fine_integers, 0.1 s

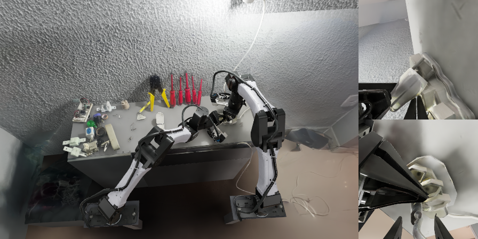R 423 -242 72, -7 2 -100, 84 -54 -7, 38. L 433 -219 43, 37 -88 -30, 6 34 -94, 0. Camera -113 31 996, 50 -2 -87, -5 -100 -1
42250,-24198,7169,-27077,-14795,854,3812,43317,-21916,4334,-2393,22781,-16156,0

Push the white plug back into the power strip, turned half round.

42232,-23726,6080,-27119,-14798,1319,3842,43451,-21211,3162,-2511,23056,-15986,0
